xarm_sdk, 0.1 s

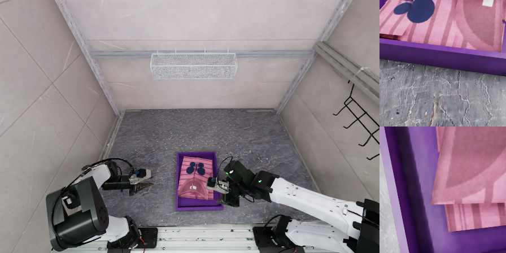R 142 -64 85, 2 50 -87, 97 -21 -10, 47. L 210 247 92, 22 -83 -51, -97 -21 -7, 30. Camera -51 68 801, 64 0 -77, -1 -100 0
right.set_servo_cartesian([141.9, -63.9, 85.3, -173.4, -29.1, 74.6])
right.set_gripper_position(428)
left.set_servo_cartesian([209.9, 247.0, 92.4, -171.7, -59.3, -84.8])
left.set_gripper_position(272)

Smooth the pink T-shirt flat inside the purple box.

right.set_servo_cartesian([151.1, -45.8, 95.0, -176.8, -30.0, 73.7])
right.set_gripper_position(437)
left.set_servo_cartesian([205.7, 243.4, 88.9, -173.9, -63.7, -79.9])
left.set_gripper_position(278)
